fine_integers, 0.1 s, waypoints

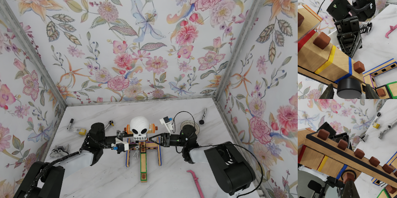R 331 -47 176, 13 99 0, 50 -7 -87, 0. L 330 32 178, 10 -98 -15, -72 3 -70, 45. Camera -60 -28 866, 70 -3 -72, -6 -100 -2
33108,-4654,17640,-15644,-3107,-5116,0,33023,3217,17819,9049,-18895,17010,4546

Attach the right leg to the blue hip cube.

32734,-6122,17559,-15648,-3099,-5112,0,33020,3533,17866,8961,-18880,16967,4640
